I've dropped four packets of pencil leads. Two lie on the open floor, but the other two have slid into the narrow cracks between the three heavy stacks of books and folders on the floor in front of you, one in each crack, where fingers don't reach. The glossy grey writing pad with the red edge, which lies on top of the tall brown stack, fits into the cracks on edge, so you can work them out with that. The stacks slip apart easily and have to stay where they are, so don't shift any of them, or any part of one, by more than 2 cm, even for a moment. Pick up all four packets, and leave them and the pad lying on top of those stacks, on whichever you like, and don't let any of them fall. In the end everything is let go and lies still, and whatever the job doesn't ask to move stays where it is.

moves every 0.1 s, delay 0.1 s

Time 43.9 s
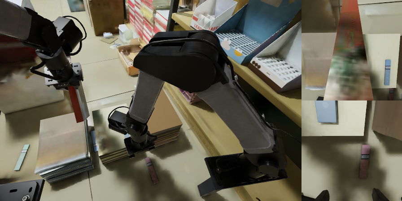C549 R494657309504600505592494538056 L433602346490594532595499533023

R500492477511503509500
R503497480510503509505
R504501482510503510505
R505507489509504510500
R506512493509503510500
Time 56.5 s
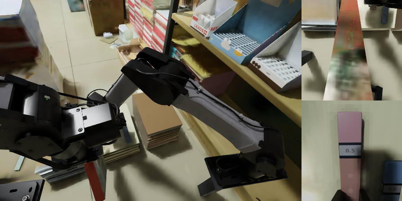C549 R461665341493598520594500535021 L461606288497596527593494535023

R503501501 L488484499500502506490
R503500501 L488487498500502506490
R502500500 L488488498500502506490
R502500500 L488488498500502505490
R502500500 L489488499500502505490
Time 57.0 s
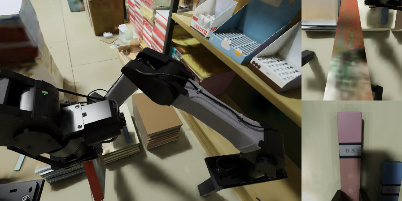C549 R462665341494598521594499534021 L460604288496596526593495535023

L489490499500502505490
L489494499500501505490
L489498498499501506490
L490500498499500505490
L494500499500500503490
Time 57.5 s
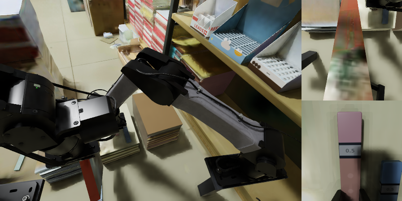C549 R462665341494598521594498534021 L459602287494596526594497533023

L498500501
hold
hold
hold
hold
R500500500500500500517
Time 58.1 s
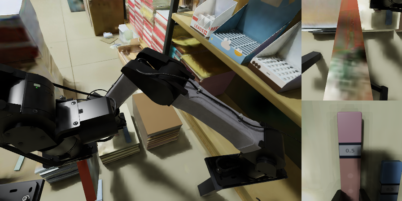C549 R462665341494598521594498534021 L457601287492596526594499533023

R500500500500500500517
R500500500500500500512
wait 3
R500487500
R500474500
R505461502
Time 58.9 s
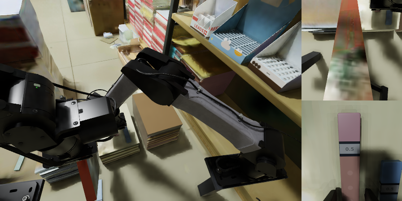C549 R462665341495598520594498534036 L457601287492596526594499533023

R507446504
R503433509501499503500
R496442513502499505500
R504447515502499505500
R517454513501498503500
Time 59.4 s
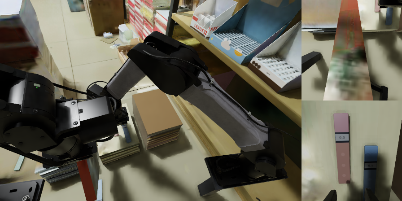C549 R465651341495598520594498534036 L457601287492596526594499533023

R525456510
R521452514500497503500
R519448516501497504500
R520448515501496504500 L510496504505500495490
R523450513500496504500 L519492508510499491490
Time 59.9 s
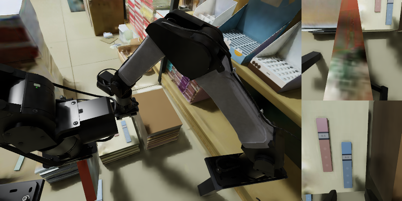C549 R476641345498598519594496533036 L458601288492596526594499533023

R525452511500496503500 L525489512515498487490
R526453510499496503500 L528487514518497485490
R526453509499495503500 L527487516519496484490
R526453509499495504500 L523489517520494485490
R527454508499495504500 L519492518520493486490
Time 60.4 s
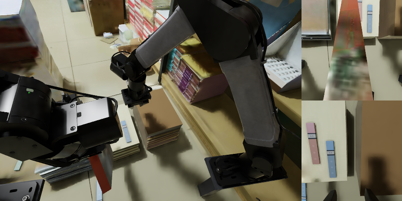C549 R488628351498598520594495534037 L465598291502591541593483533023

R527454507499495503500 L516493519520492487490
R528455506499495503500 L514493520520491487490
R528456505498495503500 L515493521520491487490
R529456504498495503500 L516494521519491487490
R530457504498495503500 L516495521518490488490
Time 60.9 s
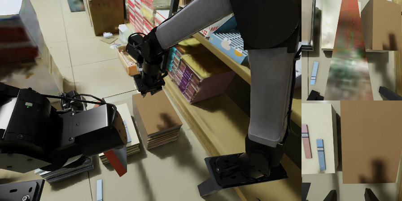C549 R499614356497598520593495536037 L470596297509581558587465534023

R530457503498495503500 L516497522517490489490
R530457502498494503500 L515497522517490489490
R530458502498494503500 L516496523516490489490
R529457503499494503500 L517494524516489488490
R527455505500495503500 L518494525516489488490
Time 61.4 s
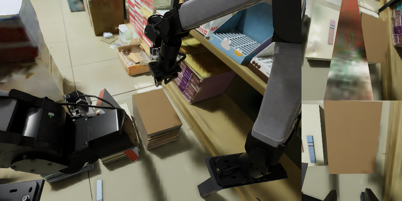C549 R512602360499598518593494537037 L475596303509571570581454537023

R525452507501495504500 L521493526516489487490
R524450509501494505500 L524491528517489486490
R525449508501494505500 L527489530518489485490
R523453506501494505500 L527489531518489485490
R519457503501494505500 L526490531518489486490
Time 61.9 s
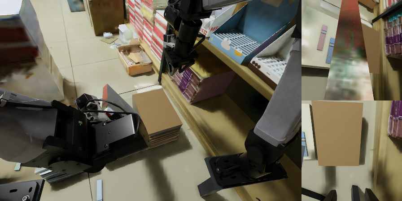C549 R525590364500599516592494538037 L480600309506563578575446538023

R510467499501495505500 L526492530519489486490
R503475497502496505500 L525493529519489486490
R498480496502496505500 L525495528519490486490
R496481497503497505500 L524495528519489485490
R495481499504497506500 L524496528520489485490
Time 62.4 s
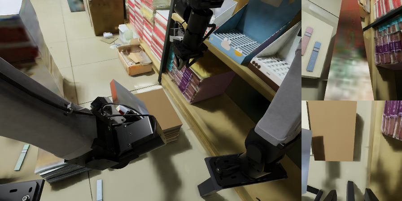C549 R529586365500599514591494540037 L488604317504552585568436536023

R495480500504498506500 L523497528520489485490
R496483500504498505500 L522499526520489484490
R497489500502499504500 L520500526520490485490
R499496501 L519502524520490485490
L518502523520490485490
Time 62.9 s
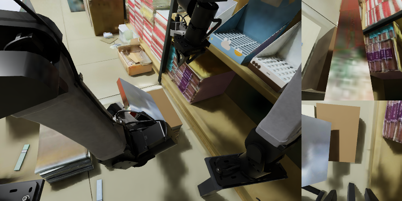C549 R528580364495598517590497542037 L497612325502540592559425531023

L517503522519490485490
L517503520519490484490
L516504518519490484490
L515506515518491483490
L515507511517492483490
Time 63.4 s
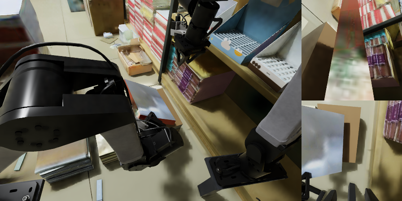C549 R528580365494598517591498542037 L505621332499526597548415523023

L515507508516492482490
L518507504516493481490
L520507500515494479490
L521507495514496479490
L521507491513497479490
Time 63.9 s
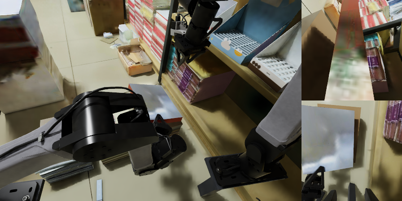C549 R528580365494598517591498542037 L513631336496513599533406513023

L522507485511499479490
L522508481510500479490
L518508481508501481490
L515510482507502483490
L509512485506502486490
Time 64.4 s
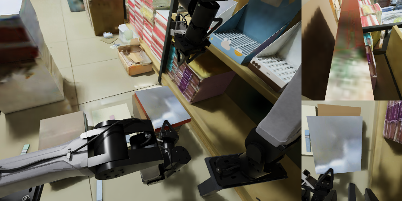C549 R528580365494598517591498542037 L522637333495502600514401503023

L507513487505502488490
L504513489503503491490
L503513490502504494490
L504513491502505495490
L505513492502505495490
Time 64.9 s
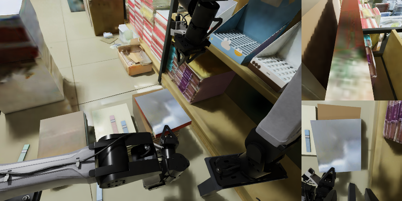C549 R528580365494598517591498542037 L523644331493499600507400500023

L505510492501506496490
L504509491501506496490
L505508492501506496490
L506509492501506496490
L505510492501506496490
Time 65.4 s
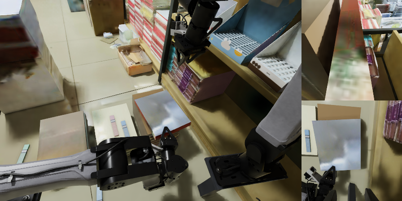C549 R528580365494598517591498542037 L523647331492499600506400499023

L505511492501506497490
L505510492501506497490
L505509492501506497490
L505507492501506498490
L505505492501506498490
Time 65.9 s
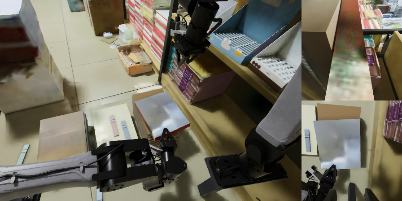C549 R528580365494598517591498542037 L523650331492499600504400499023

L505505492501506498490
L504504491501506498490
L504504492501506499490
L504504491501506499490
L504504492501506499490
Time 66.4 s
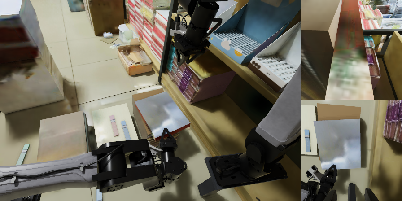C549 R528580365494598517591498542037 L523650331492498600504400499023

L504503494500505499490
L504502496500505499490
L504502497500504499490
L502502499500503499490
L501502500
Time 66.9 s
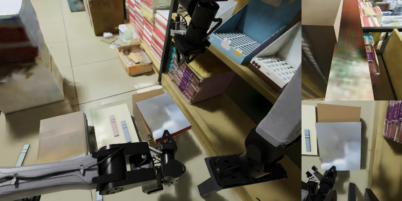C549 R528580365494598517591498542037 L524650329495498600503400498023

L500502500
L500502500
L500502500
L500502500
L500502500
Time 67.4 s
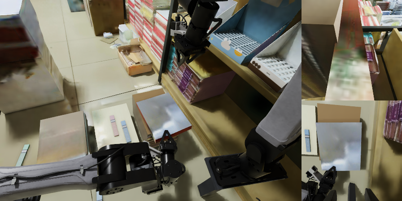C549 R528580365494598517591498542037 L524650329496498600503400498023

hold
L500502500
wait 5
L500501500500501500525
L500501500500501500525
L499501500500500501522
L495503501499497504500
L494503501499496505500
L494503501499496505500
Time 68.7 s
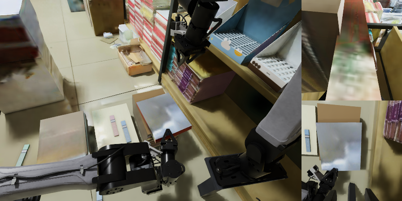C549 R528580365494598517591498542037 L526650329500498600498400498047

L495501501500496505500
L496501501500497505500
L497501501500497505500
L498501501500498504500
hold
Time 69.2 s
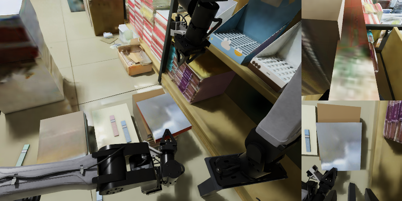C549 R528580365494598517591498542037 L525650329498498600501400498047

hold
hold
hold
hold
L499501495
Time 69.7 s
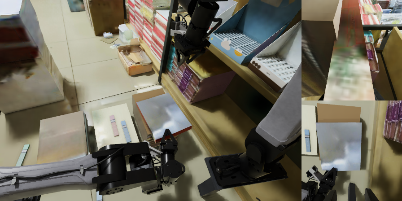C549 R528580365494598517591498542037 L525650329497497600503400498047

L499500490
L499499482
L499500475
L499499470
L498497470
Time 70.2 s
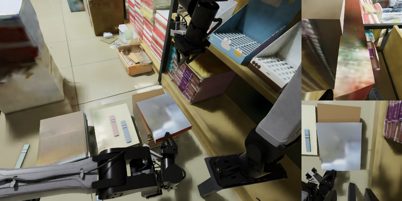C549 R528580365494598517591498542037 L525651323498498600505400498047

L498491478500500498500
L499486485499500499500
L503476491499501501500
L513461494498502501500
L521448494498504502500
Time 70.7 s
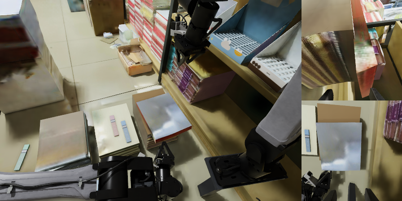C549 R528580365494598517591498542037 L520655317499499600516401500047

L521444493497506504500
L512450493495507508500
L502458493493508511500
L491466494491509513500
L484470495489509514500
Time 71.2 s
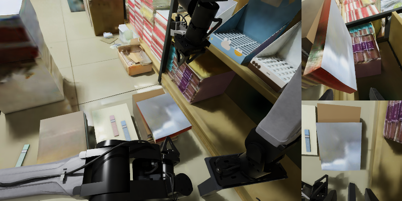C549 R528580365494598517591498542037 L520639315503505600533406503047

L477477497487508513500
L473482499486507512500
L468488501485506510500
L464493504484505510500
R492509493500502499500 L461498507483504509500
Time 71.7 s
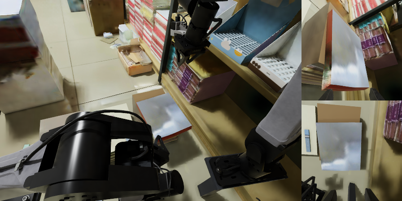C549 R528580365494598517591498542037 L508634313510521597555418512047

R484519486499504499500 L461499508483503508500
R479528478498506499500 L463501507482503507500
R475533473498507498500 L464501506482503506500
R475533475500508498500 L465501505482503507500
R477532478502510499500 L465501504482503507500
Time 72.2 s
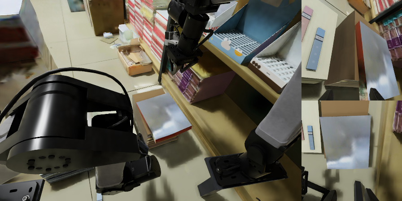C549 R522587358495599513592499539037 L489637316507543590569433527047

R478533478503511499500 L465501503481504507500
R479532478503511499500 L464501503481504507500
R478532478504511499500 L463500501480505507500
R479531477504511499500 L463499499480505507500
R480532476504510500506 L463498497480506507500
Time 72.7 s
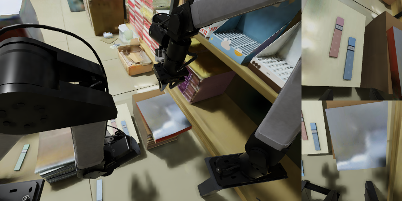C549 R513599348497599513595498531037 L472641318500564577577451540047

R480531476504510500506 L463498496480506506500
R481531477503510500506 L462499495481506506505
R481531477503510500500 L461500493481506505505
R482531476503510500505 L462500492481507504500
R483531474503509500500 L462499492481507504500
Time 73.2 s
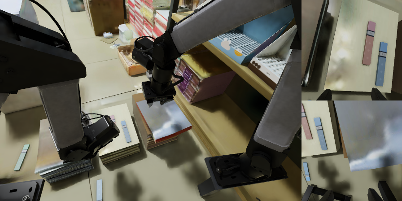C549 R505610337498599514597498523045 L454643318494581558583471548051

R483530474503509500505 L463499492482508503500
R484530474503509500500 L463499492483508502500
R485530474502509500505 L462501491484508501505
R486530474502508500500 L462501491485508501505
R487529474502508499500 L463501492486508500500
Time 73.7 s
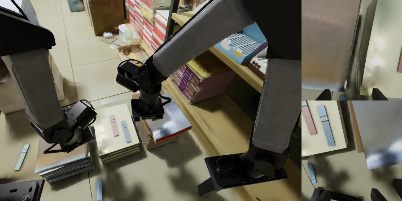C549 R497622327499599514599499516052 L436645317490592539586488550054

R487529474502508499500 L463500493487509499500
R488529474502507499506 L463500493488509498500
R486528476502507500506 L464500493489509498500
R484526477503507500506 L465500495490509497505
R481524479503507501500 L466501496491509496505
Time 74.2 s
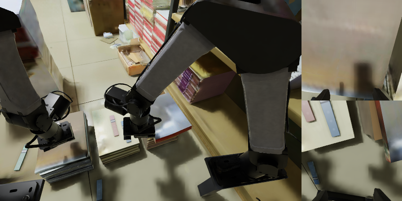C549 R491634316501599512599497511059 L418647315489597523588499548056

R479524479503507501500 L465501496492509496500
R481524478502507501500 L464502493492509496500
R483525477502506500500 L464502490492509495500
R484525476501506500500 L465503489492509495500
R484526475501505500500 L465503489493509495500
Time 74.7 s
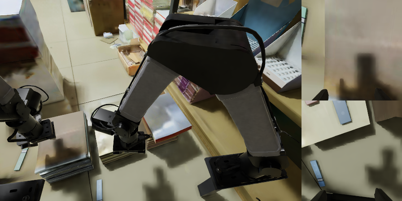C549 R484644307502599511600498505061 L400648315491598515590502545059

R485526475500505500500 L466503489493510495500
R486526474500505499500 L467504489494510494500
R487526473499505499500 L467505489495510494500
R487526472499504499500 L468508490496510494500
R488526471498504499500 L470510491496511494500
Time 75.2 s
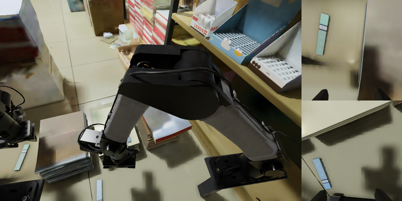C549 R476654298502599511600498502061 L381651313493599509592503538059

R489526471498503498500 L471515493497511494500
R489526470497503498500 L472517496497512495500
R491526471497503498500 L474522497498512495500
R494526471497503497500 L476524498498512495500
R496526471497503496500 L479528498499511495500
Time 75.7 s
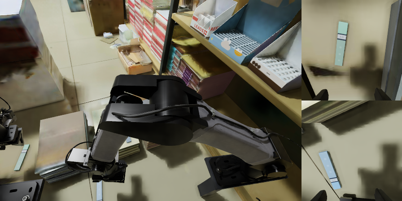C549 R468664289500600508600500499061 L366659313495600505596503527059

R496525472497502496500 L481530498499510496500
R497523472497502495500 L486531498500509496500
R499522473497501495500 L490532498500508496500
R500521475498501494500 L494531499500506496500
R503520477498501494500 L497528500501504497500
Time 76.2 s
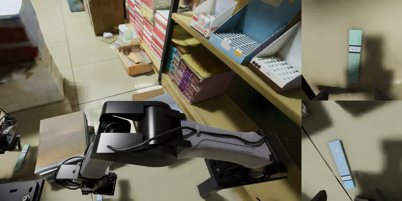C549 R459672280497600505600503498061 L357673313498600503599502515059

R508515482498501493500 L500519500502502498500
R510513484499501493500 L501508500
R510512485499501493500 L498501502503499499500
R508512485499501494500 L496498505504498500500
R512511486499500493500 L496498505504498500500
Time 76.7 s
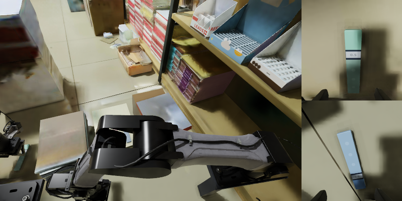C549 R453677276496600503600504497061 L358679311500600501599500511059

R513509488500500493500 L498498504504498500500
R513508489500500493500 L498498504504498499500
R512508489500500493500 L499498504503498499500
R512509488500500493500 L500498503
R512509488500499493500 L500498503
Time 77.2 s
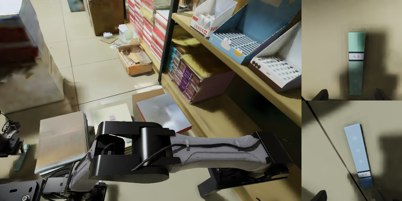C549 R450678273495600503600505496061 L357679312500600503599499512059

R515509489500499493500 L500498502
R518508491500500493500 L500498502
R519507493500500493500
R519507493500500493500
R518507493500500493500
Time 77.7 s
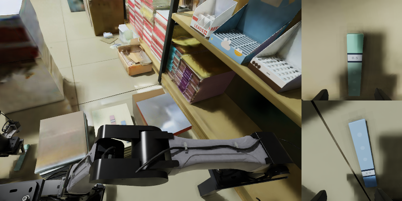C549 R449678272496600503600504496061 L357679312501600504599499512059

R518507493500500493500
R516506494500499494500
R511503496500499496500
R505501499
R502500501
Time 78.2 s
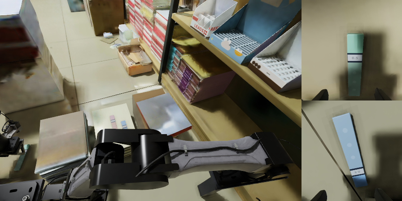C549 R453680271501600503600499497061 L357679312501600504599499512059

hold
hold
L498499501
L499499501
L499499501
hold
L499499501
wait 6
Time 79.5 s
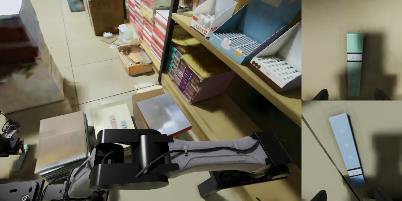C549 R454680271502600503600498497061 L357679312501600504599499513059

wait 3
R501505500500498500500 L501506499
R503510501499496500500 L502512499
R504516501499494500500 L503518499499501500500
R505520501499494499500 L504522498
R503520500499494500500 L506526495
R497514500499495502500 L509525491497501498500
R491508500499496503500 L511525490497501498500
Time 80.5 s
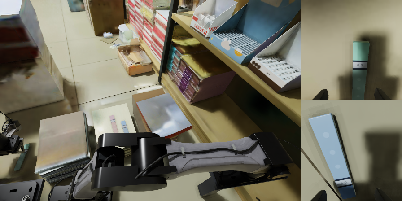C549 R458686271506600503600494502061 L355681314499600506599500513059

R487506499499498504500 L509523492497501498500
R487508499499498504500 L508524492
R491508500499499503500 L508522492497501499500
R493508500499499503500 L509522491497501499500
R492508500499499503500 L509522491497501498500
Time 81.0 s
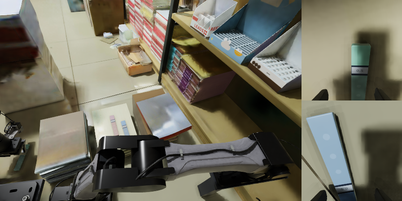C549 R458688270505600502600495503061 L355684314499600506599500513059

R490506500499499503500 L509520491497501499500
R489505500499499504500 L509518491497501499500
R491503500499499503500 L510516490497501498500
R491502500499499503500 L510516490497501498500
R492502500499499503500 L510516490497501498500
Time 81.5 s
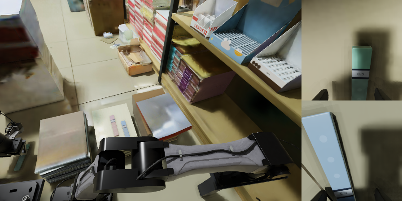C549 R458689270505600502600495504061 L355685314499600506599500513059

R491502500499499503500 L510516490497501498500
R492502501 L510514490497501498500
R494501501 L506509494
R497500501 L500503499
R499500502 L497500502
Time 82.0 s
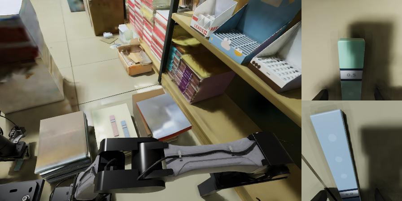C549 R456690270503600501600497505061 L358689311502600503599498513059

L498499502
hold
hold
hold
hold
R501500500500500500460 L501500500500500500460
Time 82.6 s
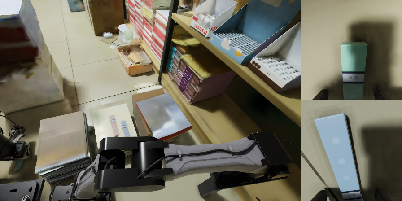C549 R455690270502600501600498504061 L358689312501600503599498512059

R501500500500500500460 L501500500500500500460
R502500500500500499470 L500500500500500500470
R502500500500500499489 L500500499500500500490
R502500500500500499491 L500500499500500500491
R502500500500500499491 L500500499500500500491
